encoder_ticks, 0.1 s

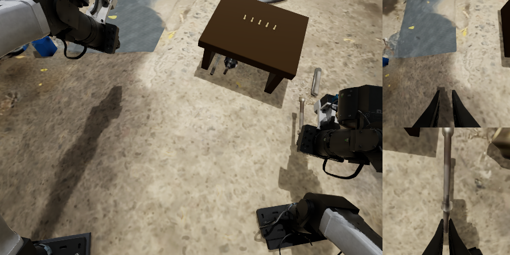R joints -14 52 31 -50 2 8, 181 -361 267, 31 -11 -94, -38 -92 -2, 11. L joints -19 122 103 -36 3 4, 518 125 319, 52 -23 -82, -41 -91 0, 23. Camera 58 -2 745, 38 -12 -92, -14 -99 7
1890,2637,2404,1475,2070,2142,11,1836,3435,3218,1635,2085,2096,23

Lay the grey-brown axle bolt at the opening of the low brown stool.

2148,2694,2425,1486,2172,2483,0,1836,3435,3218,1635,2085,2096,24
